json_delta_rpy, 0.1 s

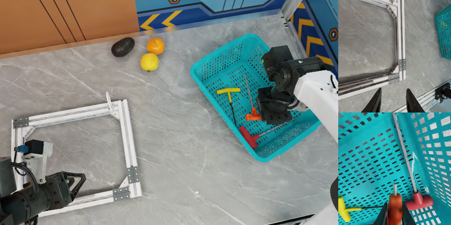R 346 -324 74, -4 -5 -100, -100 7 4, 19. L 260 207 169, 35 -51 -79, -7 -85 52, 35. Camera 160 7 774, 34 -8 -94, -20 -98 1

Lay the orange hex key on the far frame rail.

{"right": {"position": {"x": 1.1, "y": 2.6, "z": 12.4}, "rotation": {"roll": 2.7, "pitch": -2.5, "yaw": 1.6}, "grip": 0.00}, "left": {"position": {"x": 2.3, "y": -6.2, "z": 2.2}, "rotation": {"roll": -2.0, "pitch": 1.2, "yaw": -0.3}, "grip": 0.39}}
